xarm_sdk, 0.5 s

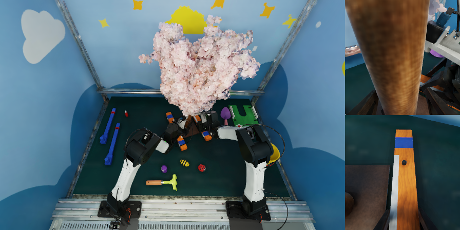R 504 -130 29, 72 26 -65, 35 -94 1, 36. L 474 -34 98, 82 -57 -7, -57 -82 -5, 59. Camera -126 62 870, 64 0 -77, 1 -100 1
right.set_servo_cartesian([503.9, -130.4, 28.9, 179.4, -49.6, 20.8])
right.set_gripper_position(337)
left.set_servo_cartesian([474.1, -34.0, 98.3, -145.7, -85.1, -69.2])
left.set_gripper_position(557)

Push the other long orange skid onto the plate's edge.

right.set_servo_cartesian([501.0, -132.5, 27.2, 179.4, -48.5, 20.3])
right.set_gripper_position(0)
left.set_servo_cartesian([479.0, -36.4, 92.8, -150.2, -84.1, -64.8])
left.set_gripper_position(523)
